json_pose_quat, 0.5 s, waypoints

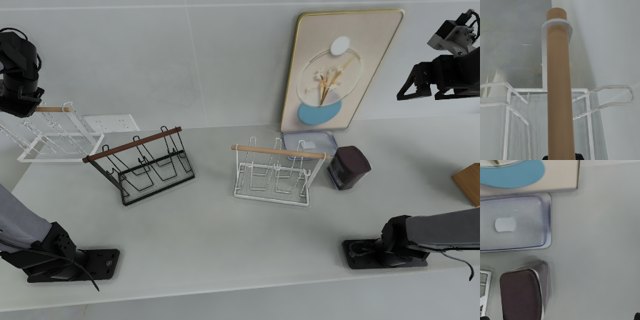R 280 -449 306, 46 2 -89, 0 -100 -2, 91. L 390 627 191, 10 71 -70, 99 -2 11, 14. Camera -87 -14 568, 59 -2 -81, -4 -100 0
{"right": {"position": [0.280, -0.449, 0.306], "rotation": [0.009, -0.971, 0.005, -0.238], "gripper": 0.091}, "left": {"position": [0.390, 0.627, 0.191], "rotation": [0.232, -0.644, -0.659, -0.313], "gripper": 0.014}}

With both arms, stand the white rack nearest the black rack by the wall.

{"right": {"position": [0.281, -0.449, 0.306], "rotation": [0.009, -0.971, 0.005, -0.239], "gripper": 0.092}, "left": {"position": [0.392, 0.626, 0.175], "rotation": [0.238, -0.646, -0.656, -0.309], "gripper": 0.000}}
